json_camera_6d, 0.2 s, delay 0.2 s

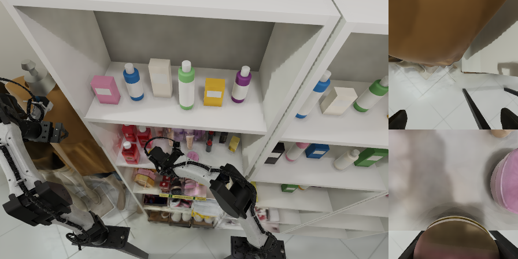R -84 178 986, 2 17 99, 100 7 -3, 69. L -508 13 770, 4 11 99, 100 7 -5, 94. Camera 1315, 2 -57 -82
{"right": {"position": [-0.084, 0.178, 0.986], "rotation": [0.075, -0.984, 0.164, 0.997, 0.071, -0.034], "gripper": 0.069}, "left": {"position": [-0.508, 0.013, 0.770], "rotation": [0.077, -0.991, 0.111, 0.996, 0.072, -0.047], "gripper": 0.094}}

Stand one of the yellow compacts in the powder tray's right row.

{"right": {"position": [-0.081, 0.194, 0.997], "rotation": [0.077, -0.938, 0.338, 0.997, 0.068, -0.038], "gripper": 0.067}, "left": {"position": [-0.508, 0.013, 0.769], "rotation": [0.077, -0.991, 0.110, 0.996, 0.072, -0.047], "gripper": 0.094}}
